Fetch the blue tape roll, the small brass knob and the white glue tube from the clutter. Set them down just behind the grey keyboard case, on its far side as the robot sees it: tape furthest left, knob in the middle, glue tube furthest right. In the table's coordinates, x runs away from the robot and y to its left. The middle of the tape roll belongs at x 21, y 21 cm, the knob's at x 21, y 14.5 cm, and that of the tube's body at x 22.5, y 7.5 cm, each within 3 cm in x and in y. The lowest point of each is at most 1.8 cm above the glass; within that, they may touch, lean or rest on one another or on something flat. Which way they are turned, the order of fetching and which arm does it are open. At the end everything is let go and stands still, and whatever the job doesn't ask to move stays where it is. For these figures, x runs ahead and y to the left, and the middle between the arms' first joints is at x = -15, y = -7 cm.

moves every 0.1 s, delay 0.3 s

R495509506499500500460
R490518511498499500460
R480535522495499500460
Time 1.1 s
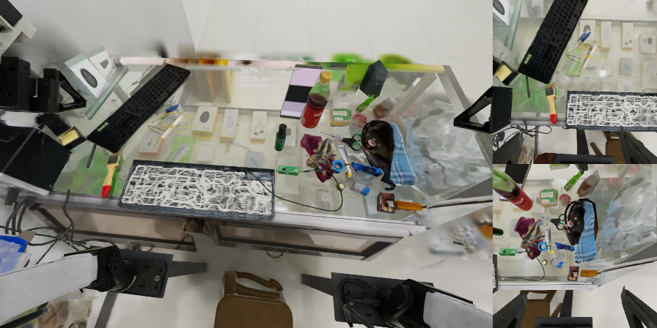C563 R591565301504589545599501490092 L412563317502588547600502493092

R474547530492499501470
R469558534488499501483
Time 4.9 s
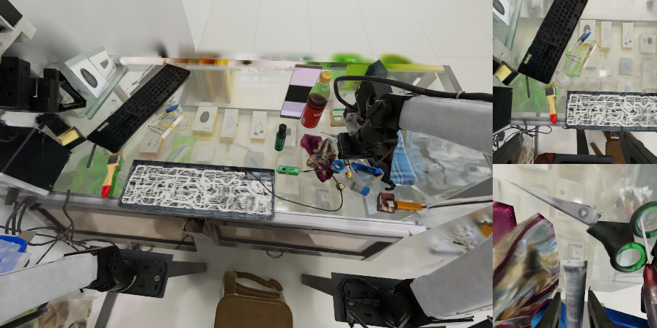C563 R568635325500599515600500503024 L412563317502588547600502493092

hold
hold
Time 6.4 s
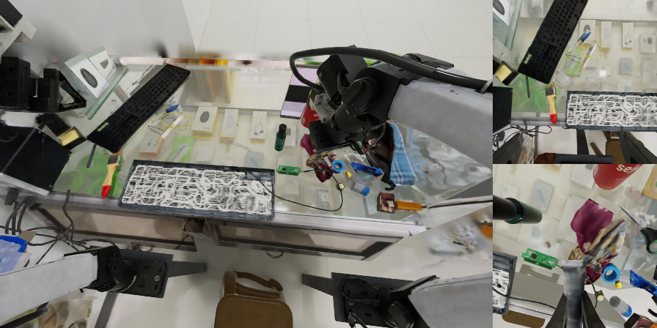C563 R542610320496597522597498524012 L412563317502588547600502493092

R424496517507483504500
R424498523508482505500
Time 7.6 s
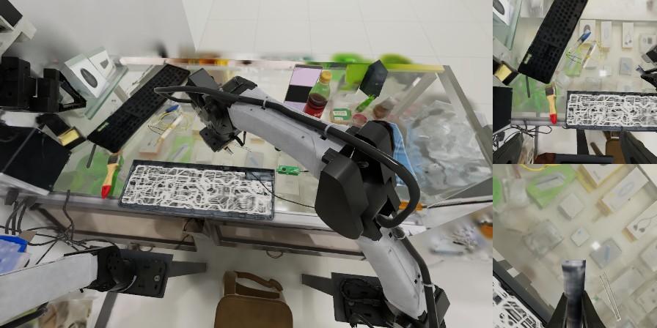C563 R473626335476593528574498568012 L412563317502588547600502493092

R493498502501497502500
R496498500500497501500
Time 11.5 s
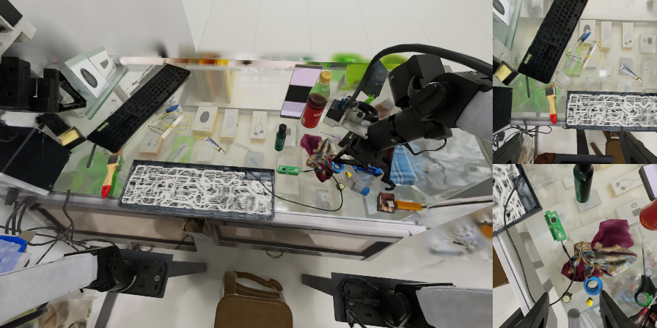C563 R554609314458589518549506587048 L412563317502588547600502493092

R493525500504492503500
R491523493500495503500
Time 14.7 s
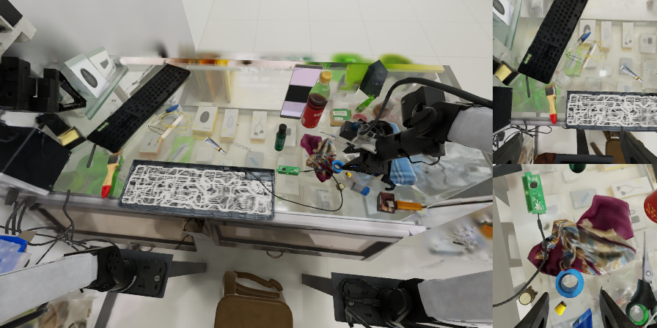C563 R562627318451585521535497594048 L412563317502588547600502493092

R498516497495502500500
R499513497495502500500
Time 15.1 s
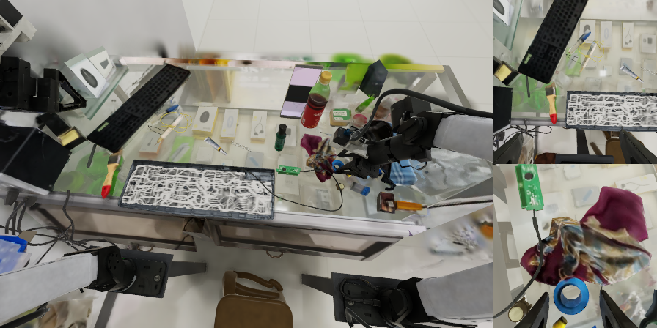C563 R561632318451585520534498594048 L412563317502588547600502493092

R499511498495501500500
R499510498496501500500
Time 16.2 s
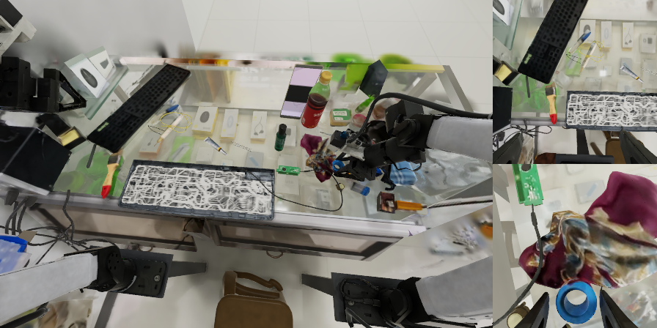C563 R560635317451586517536502593048 L412563317502588547600502493092

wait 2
R500499502
R500499501
R500498502501500500478
R500499501501500500478
R500499501501500500489
R500499501500500500490
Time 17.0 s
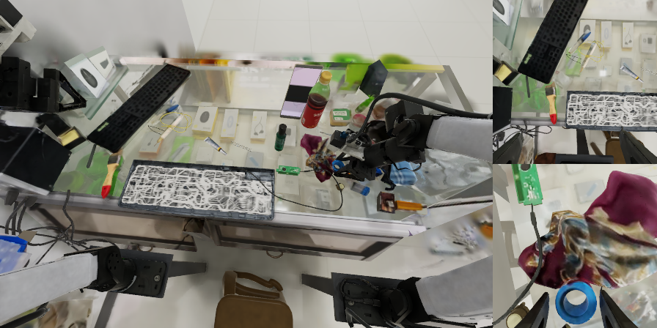C563 R561635317451586517536502593042 L412563317502588547600502493092

R500499500500500501490
R500499500500500500490
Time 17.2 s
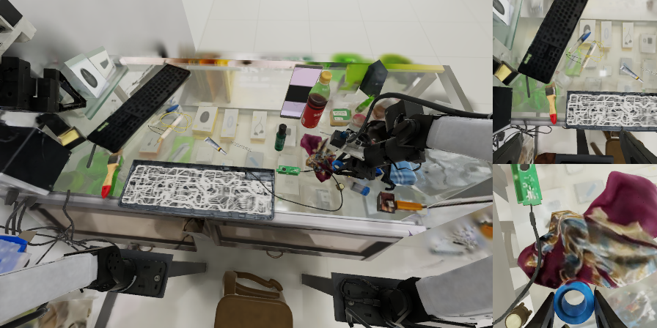C563 R561635317451586517536502593036 L412563317502588547600502493092

R499481504506500501490
R499463508512500502490
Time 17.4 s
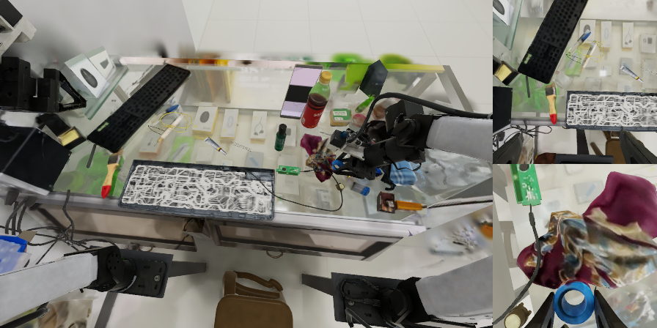C563 R561635317451586517536501593036 L412563317502588547600502493092

R484447509515500503490
R469439507515500505490
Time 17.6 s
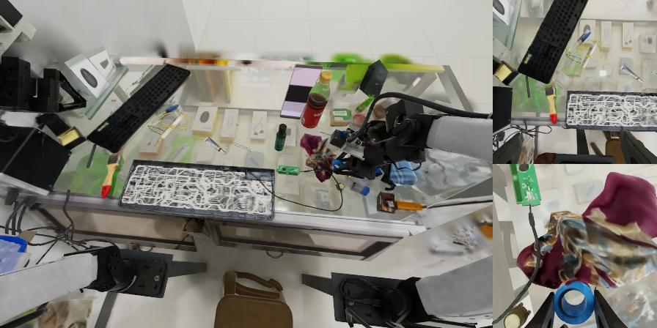C563 R561635317451586517536501593036 L412563317502588547600502493092

R444457497506501506490
R430476490499502506490
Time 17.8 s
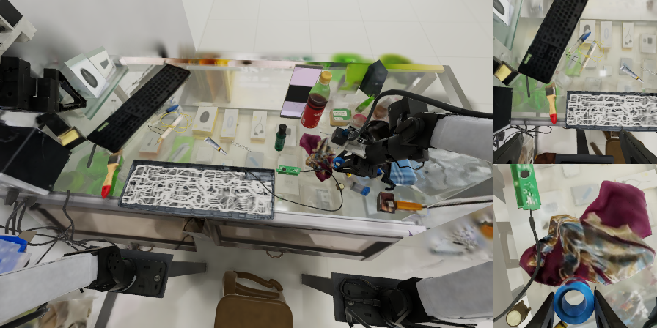C563 R560631319452585522536496593036 L412563317502588547600502493092

R423492484492504506490
R426501481489507505490
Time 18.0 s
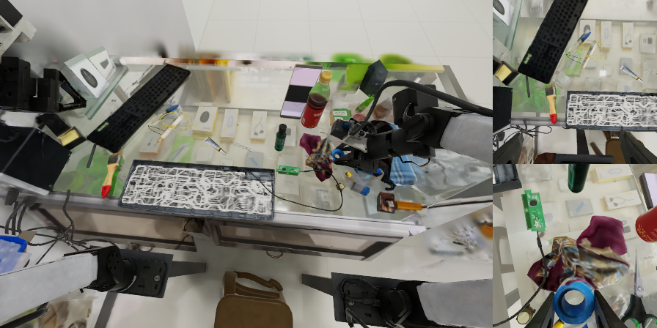C563 R557623320451583527534490593036 L412563317502588547600502493092

R428504484488509504490
R429507488487510504490
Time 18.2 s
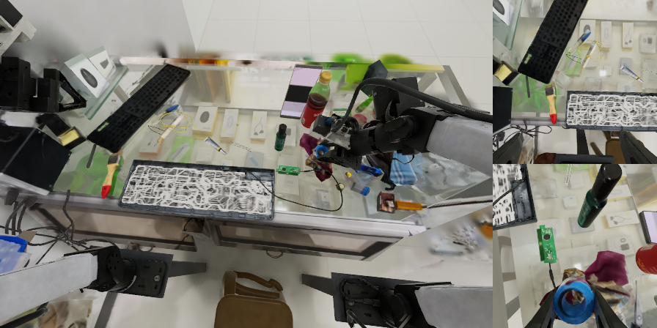C563 R540617319447580528530488594036 L412563317502588547600502493092

R429509498490511504490
R428505507495511505490
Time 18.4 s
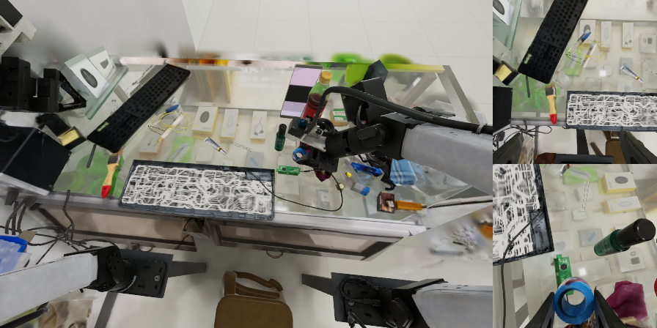C563 R526617316444579525530491595036 L412563317502588547600502493092

R428504514498511505490
R428504518498510504490
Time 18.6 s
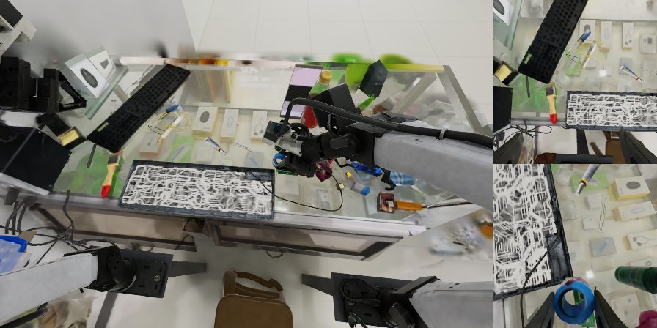C563 R516618314443579521530496595036 L412563317502588547600502493092

R430506525499510504490
R430505529500509504490
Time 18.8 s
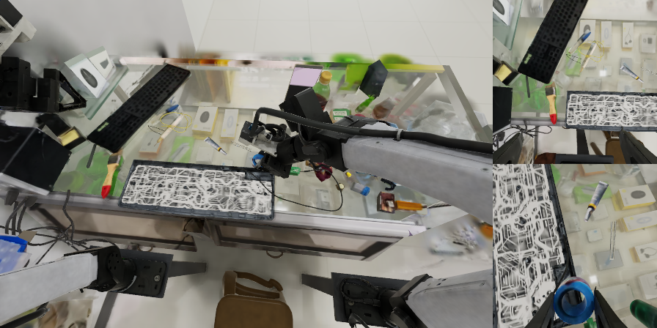C563 R499619315441577522532498595036 L412563317502588547600502493092

R431505532501508504490
R431505534501507504490
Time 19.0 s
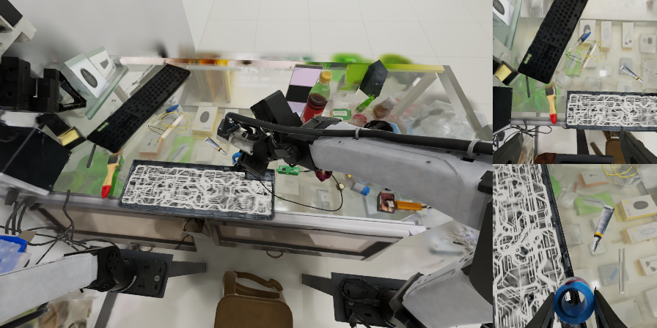C563 R486620317439576523534499594036 L412563317502588547600502493092

R437507532501506504490
R443510530500506502490
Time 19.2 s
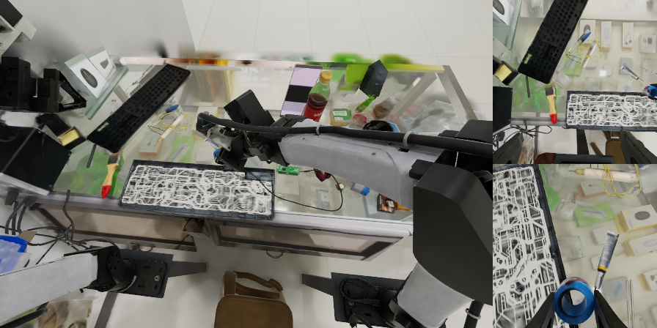C563 R473621322438574525536500593036 L412563317502588547600502493092

R454517525500505501490
R461521522500505501490
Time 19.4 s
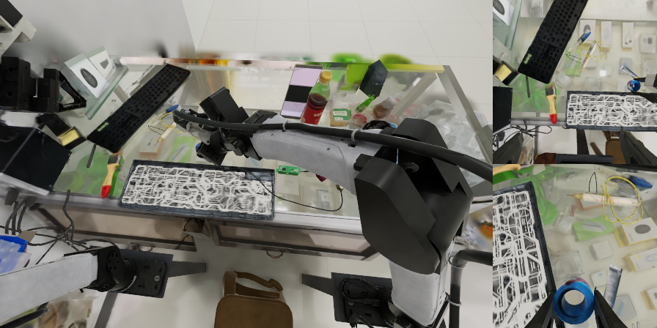C563 R460621328436572527538500593036 L412563317502588547600502493092

R475527515500504500490
R485529512499504499490
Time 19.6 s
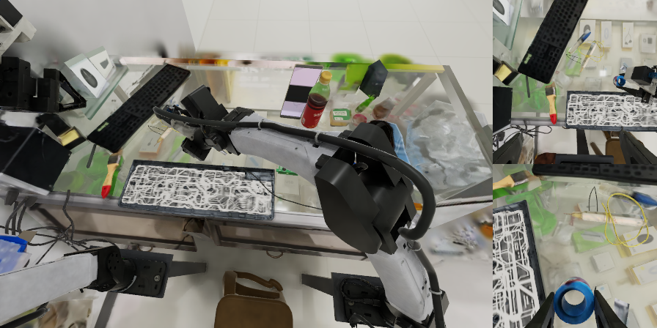C563 R449623332435571528539500592036 L412563317502588547600502493092

R494524508499503499490
R498518506
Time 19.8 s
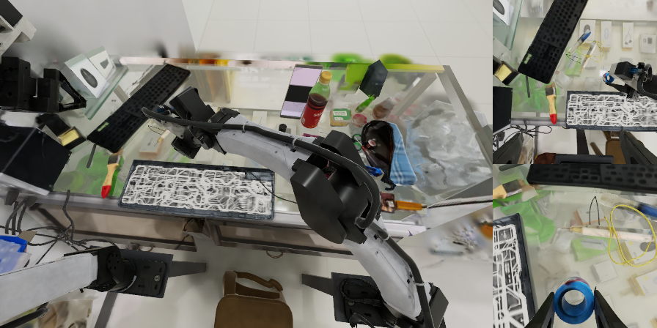C563 R442626335434570529540500592036 L412563317502588547600502493092

R500509504
R500504504
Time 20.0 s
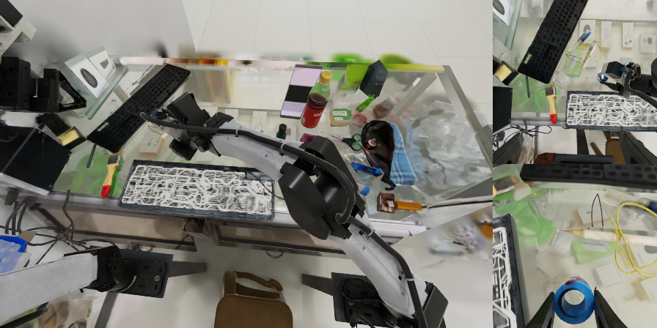C563 R440631336435570528541501591036 L412563317502588547600502493092

R500503504
R500503504
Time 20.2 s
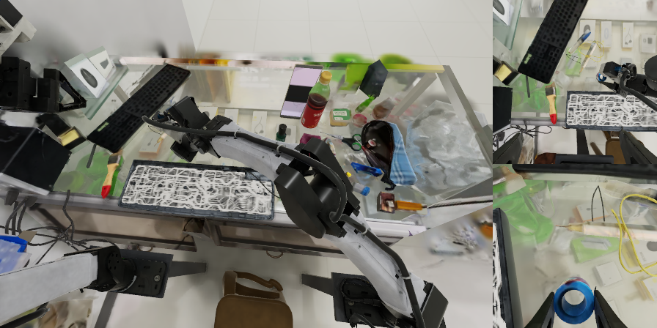C563 R440634337435571528541501591036 L412563317502588547600502493092

R500503504
R500503504
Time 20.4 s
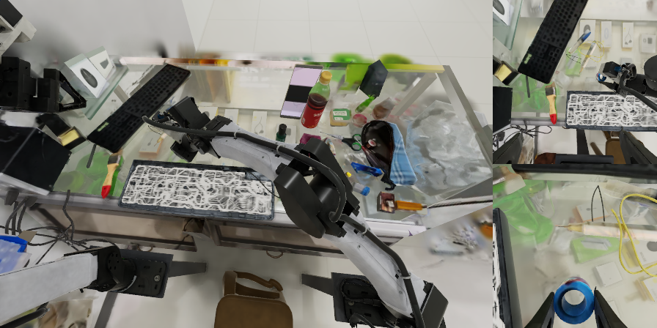C563 R440634337435571528541501591036 L412563317502588547600502493092

R501503503
R501503502
hold
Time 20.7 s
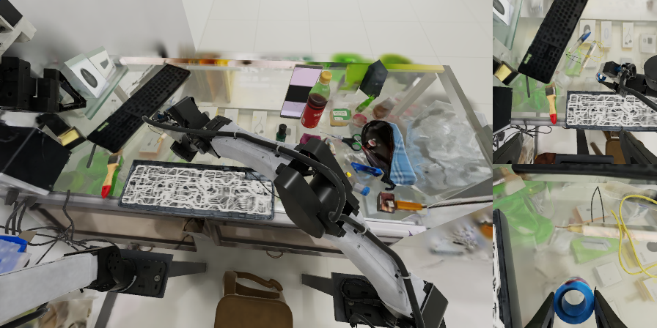C563 R440634337435570529541501591036 L412563317502588547600502493092

hold
hold
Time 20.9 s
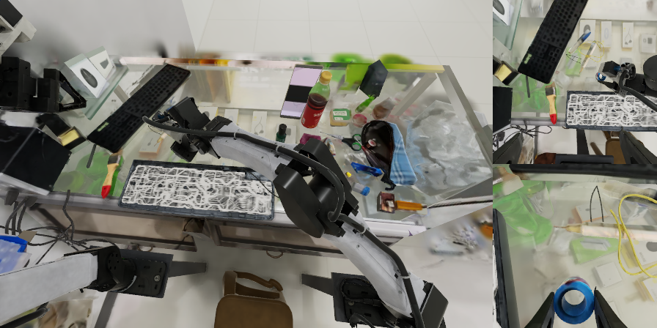C563 R440634337435570529542501591036 L412563317502588547600502493092

hold
R501501500500500499514
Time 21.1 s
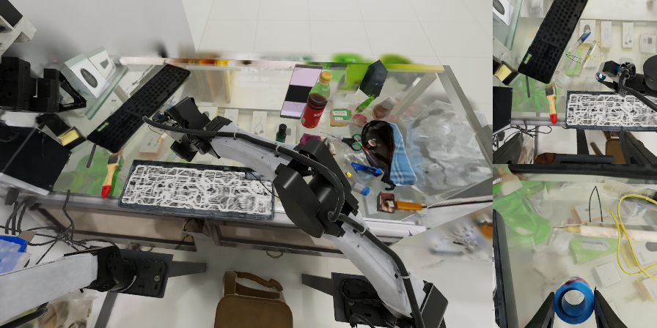C563 R440634337435570530542501591036 L412563317502588547600502493092

R500501500500500499513
R500501500500500500509
hold
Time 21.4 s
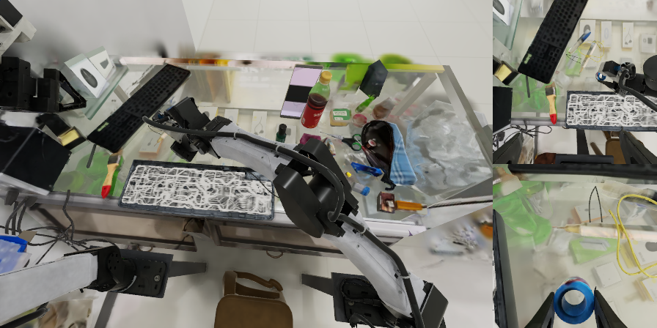C563 R440634338435570530542501591037 L412563317502588547600502493092

hold
hold
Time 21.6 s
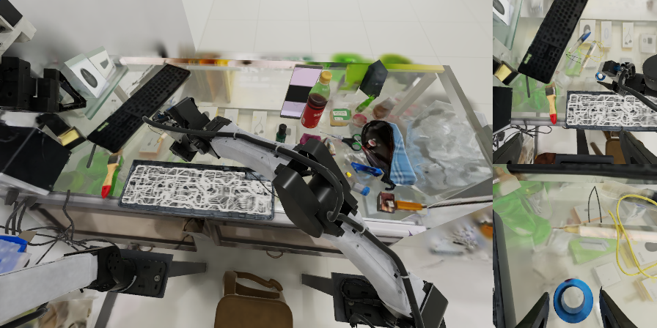C563 R439634338435570530543500590047 L412563317502588547600502493092

R499482500502500502500
R498463501504500505500
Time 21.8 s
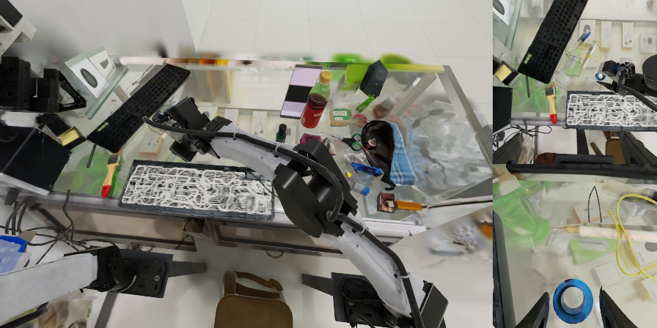C563 R439634338435570530543500590047 L412563317502588547600502493092

R511446498504498504500
R524429494504497504500
R547430488503494501500
R565441483502491498500
R579462481499489494483
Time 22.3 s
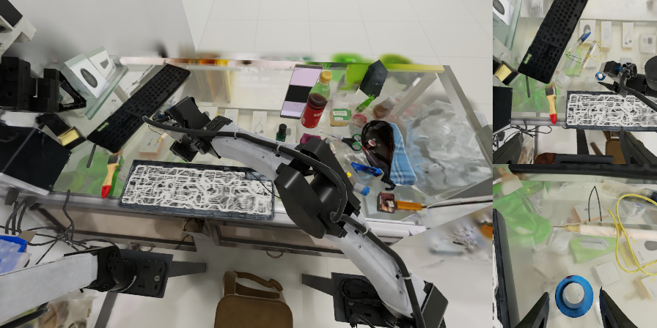C563 R441632336436571530542501591047 L412563317502588547600502493092

R582477478498487492483
R579482474497484491491
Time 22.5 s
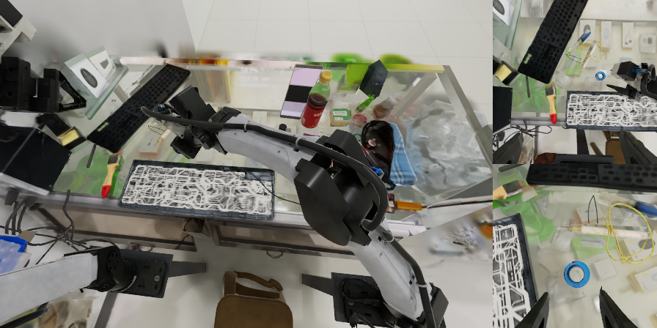C563 R448622334435571529541500591047 L412563317502588547600502493092

R576481472498482491500
R574477474501480493500
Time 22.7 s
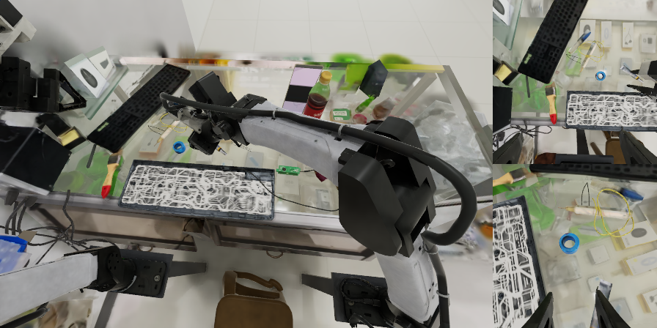C563 R462617331439575525538501592036 L412563317502588547600502493092

R575477474503479495500
R576479474504479495500
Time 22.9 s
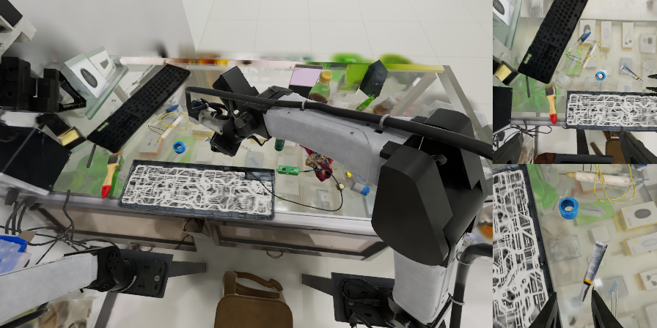C563 R473618328443580519535503594031 L412563317502588547600502493092

R576481474504479495500
R575483474504478495500
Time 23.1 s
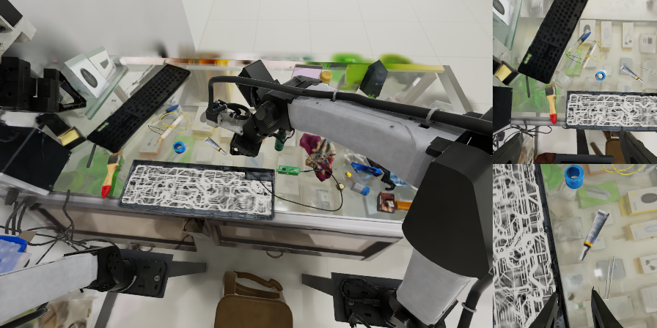C563 R489616323448585510527505596031 L412563317502588547600502493092

R575485475505478495500
R575487475506478496500
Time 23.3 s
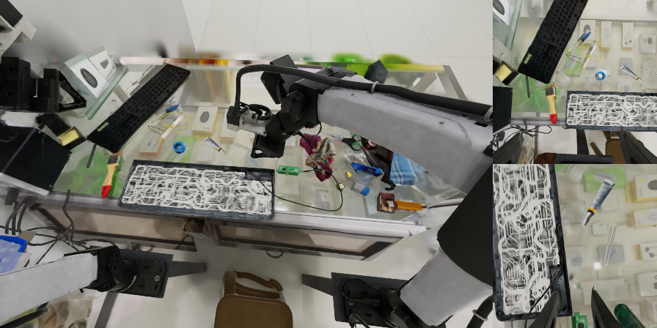C563 R503614319452588505520506598031 L412563317502588547600502493092

R575488475506479496500
R576491475506480495500
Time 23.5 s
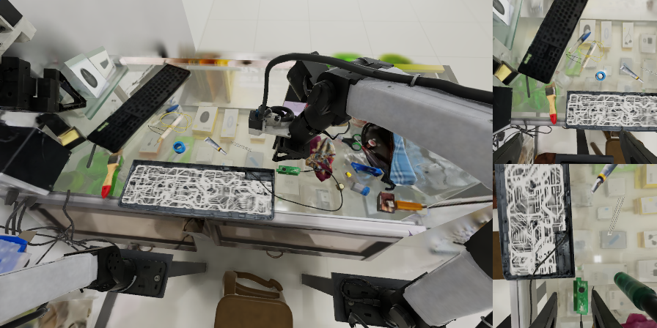C563 R516612315456590500513507599031 L412563317502588547600502493092

R576494476507480495500
R567504478507482495500
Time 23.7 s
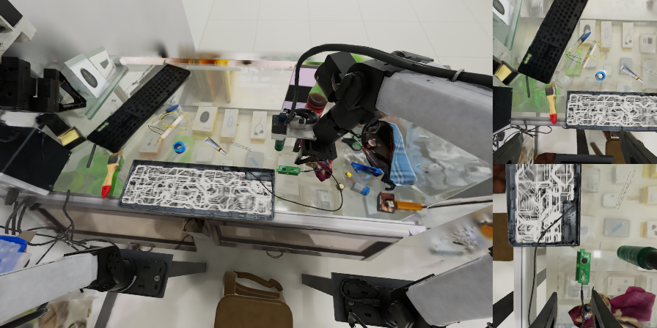C563 R529611312459591496505507600031 L412563317502588547600502493092

R558513479506483495500
R533524482504486496500
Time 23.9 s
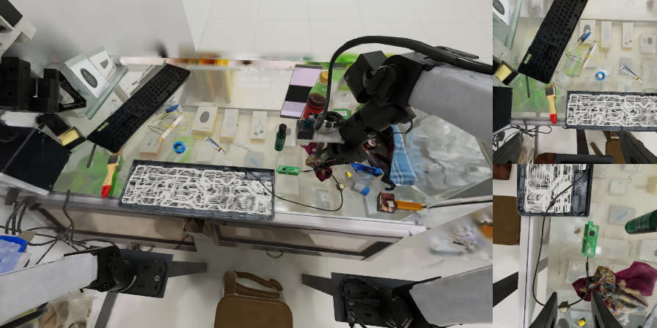C563 R542610309462592494499506600031 L412563317502588547600502493092

R514530487503488497500
R503525491503491499500
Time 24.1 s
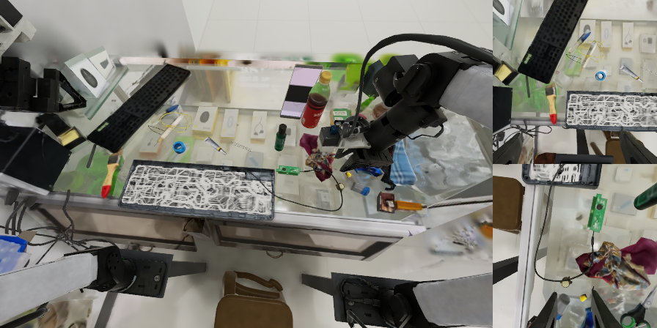C563 R554611306465594494493504600031 L412563317502588547600502493092

R500518491501495500500
R499510492500496501500
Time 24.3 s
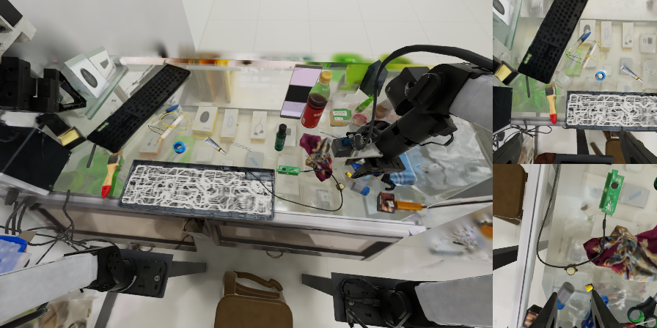C563 R559616304468594493488503599031 L412563317502588547600502493092

R499505492
R499503493
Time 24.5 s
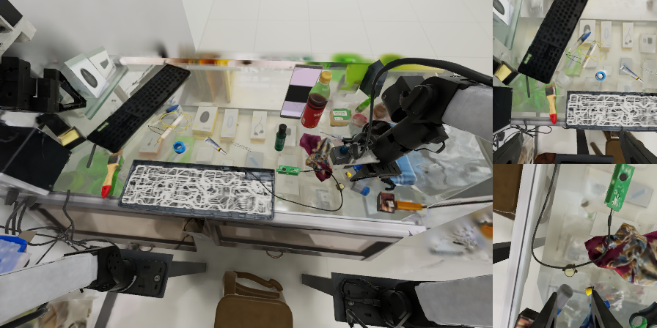C563 R560619304469595494485502599031 L412563317502588547600502493092

R498503493
R498503493
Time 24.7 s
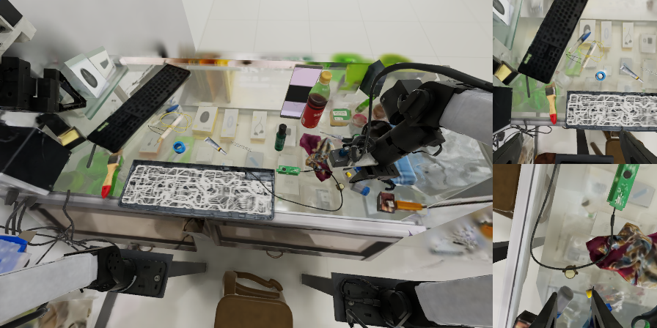C563 R560621303469595494485501599031 L412563317502588547600502493092

R499503493
R499501495
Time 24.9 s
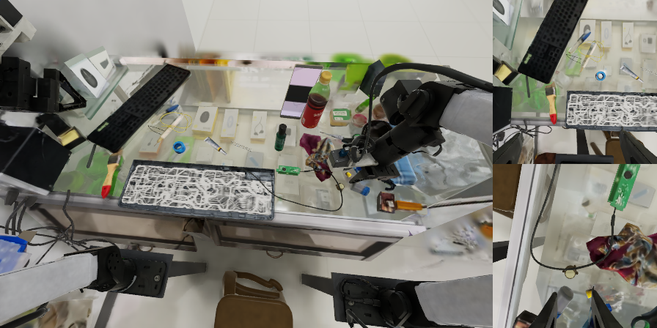C563 R560621303469595494484501599031 L412563317502588547600502493092

R499499498
R499498499
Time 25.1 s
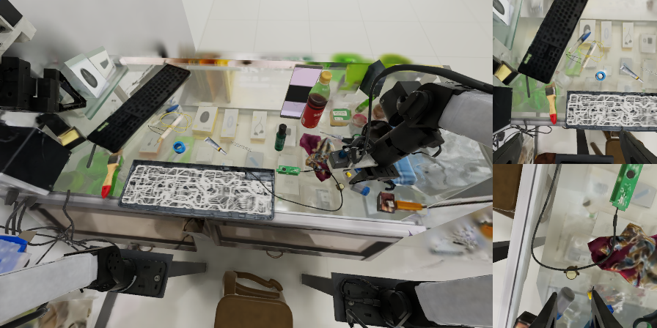C563 R560621303469595493484502599031 L412563317502588547600502493092

R499497500
R499497500
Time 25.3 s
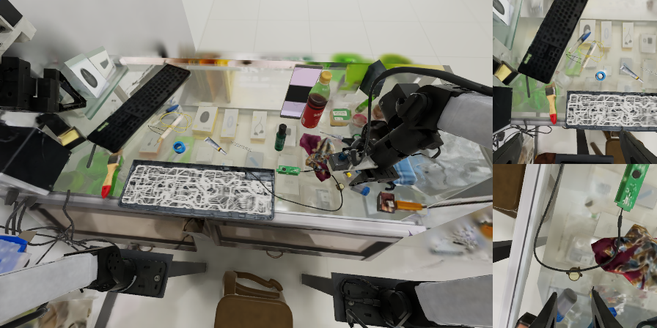C563 R560622302469595492482503598031 L412563317502588547600502493092

R499497500
R499497500
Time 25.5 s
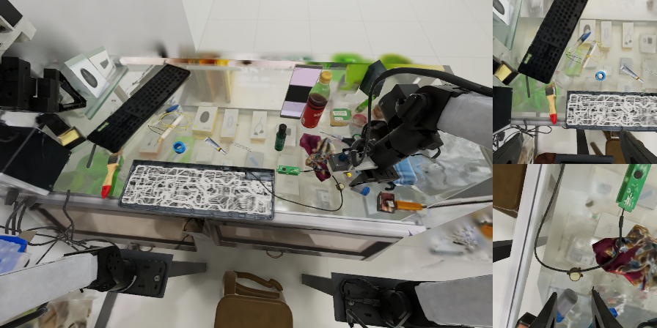C563 R560622302469595492482503598031 L412563317502588547600502493092

hold
hold
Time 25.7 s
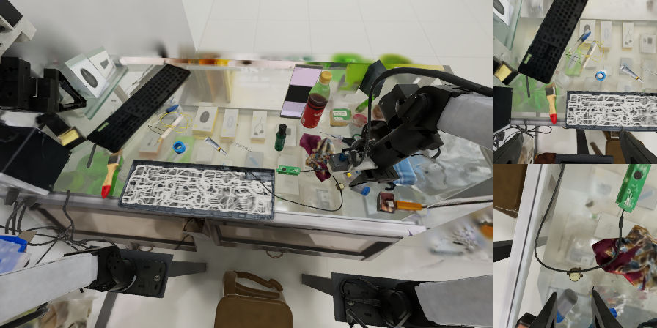C563 R560622302469595492482502598031 L412563317502588547600502493092

hold
hold
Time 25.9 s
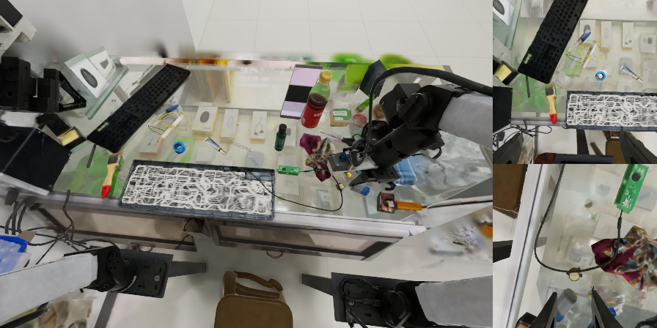C563 R560622302468595493482502598031 L412563317502588547600502493092

R503509500
R505518500500499499500
R504526499
R502531498
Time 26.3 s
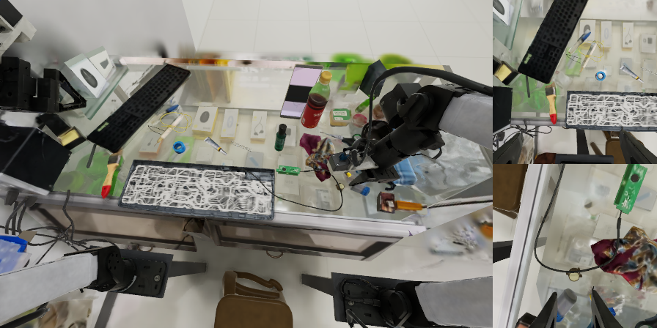C563 R560622302468595493482501598031 L412563317502588547600502493092

R501531497496499499500
R501530496495499499500
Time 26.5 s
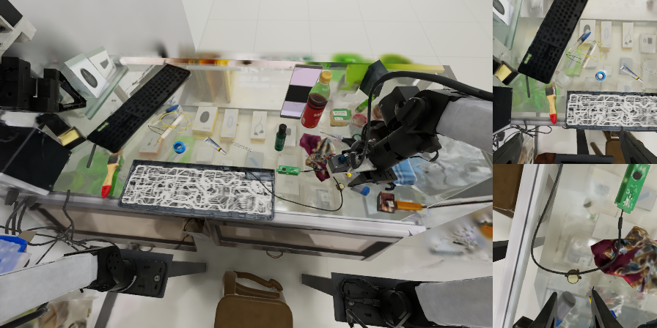C563 R560624302468595494481500598031 L412563317502588547600502493092

R501523497496500499500
R501519497497500499500
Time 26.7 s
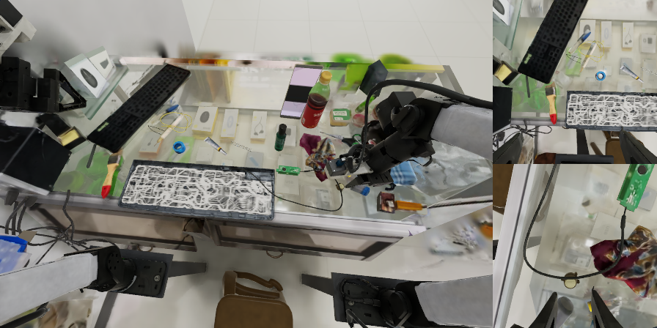C563 R560628302468595495480498598031 L412563317502588547600502493092

R501513497
R502510497497500499500
